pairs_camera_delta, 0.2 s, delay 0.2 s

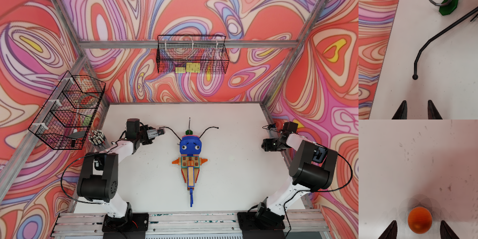R 511 157 976, -3 26 96, 100 0 3, 50. L -142 67 948, 45 -17 88, 25 97 6, 25. Camera 891, 0 -63 -78

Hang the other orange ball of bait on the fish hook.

R: position x=+2 y=+5 z=+14 rotation rx=-0.3 ry=+0.8 rz=-0.3 grip=+1 | L: grip=+1
